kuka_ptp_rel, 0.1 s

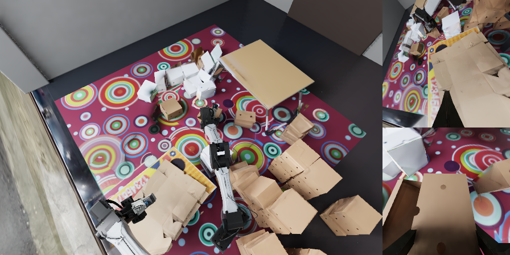R joints -37 172 144 -21 27 25, 496 -609 121, 21 -71 -67, -96 -29 1, 67. L joints 5 100 81 -65 49 112, 347 47 367, 13 -75 -65, -91 16 -37, 0. Camera 85 36 1260, 35 -37 -86, -72 -69 0

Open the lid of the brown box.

R: PTP_REL {A1 0.02, A2 0.02, A3 0.08, A4 -0.02, A5 0.01, A6 0.02}
R: GRIP(65.3)
